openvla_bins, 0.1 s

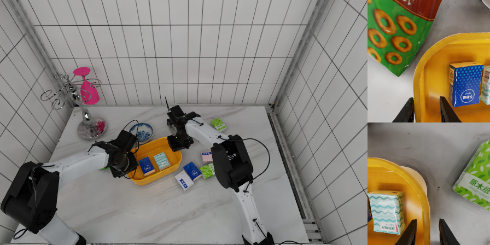R -33 118 981, -23 51 83, 88 -25 40, 31. L -233 198 911, 3 40 91, 88 -45 17, 34. Camera 878, -1 -65 -76

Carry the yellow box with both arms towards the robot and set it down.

128 128 128 128 127 129 49 128 129 128 128 128 128 57
